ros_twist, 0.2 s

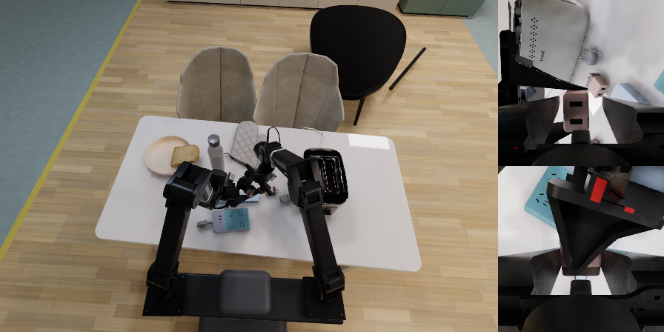R 383 -13 130, -26 36 -90, 79 61 1, 40. L 375 -11 129, 27 -82 -51, -31 43 -85, 53. Camera -93 8 1131, 51 -1 -86, 2 -100 2

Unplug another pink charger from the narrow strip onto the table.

right_twist: {linear: {x: 0.002, y: -0.001, z: 0.001}, angular: {x: 0.00, y: 0.00, z: 0.00}}
right_gripper: {position: 0.000}
left_twist: {linear: {x: -0.037, y: 0.111, z: 0.062}, angular: {x: 0.01, y: 0.04, z: 0.04}}
left_gripper: {position: 0.054}
